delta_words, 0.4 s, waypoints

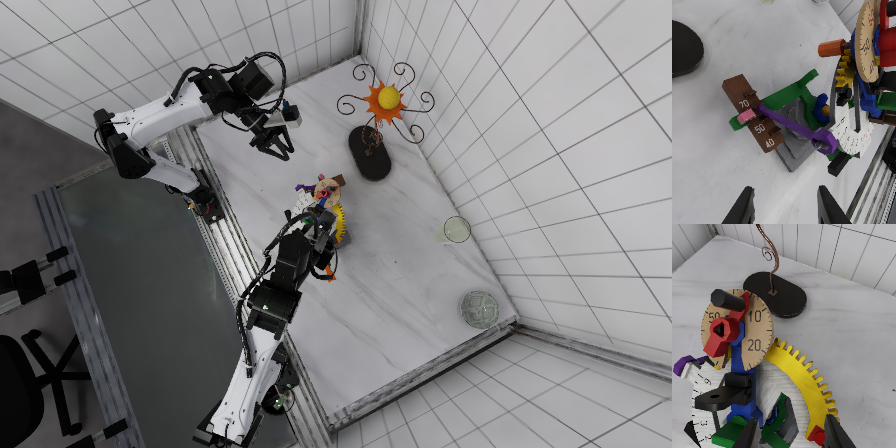R -27 684 107, 41 61 68, 84 5 -55, 40. L -139 734 332, 61 60 -51, -23 -48 -85, 39. Camera 976, 0 98 17, 100 0 0

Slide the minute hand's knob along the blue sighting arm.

R right 55 down 45 near 134 tipaway 10 ccw 32 tipleft 8 open 1 L close 1
